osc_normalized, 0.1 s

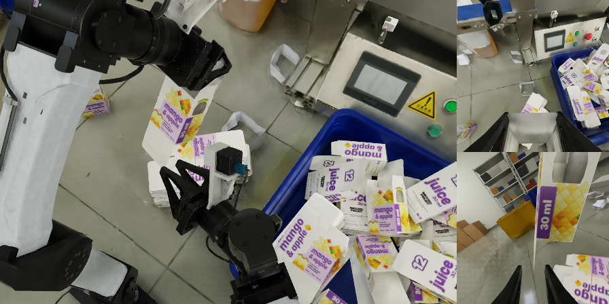R 205 217 256, 17 99 1, 85 -14 -50, 32. L 340 245 388, 68 -15 -72, -19 -98 3, 63. Camera 59 -5 802, 37 28 -89, 61 -79 0

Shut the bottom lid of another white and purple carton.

[0.001, 0.010, 0.001, 0.005, -0.003, 0.006, 0.34, 0.000, 0.000, 0.000, 0.000, 0.000, 0.000, -0.29]
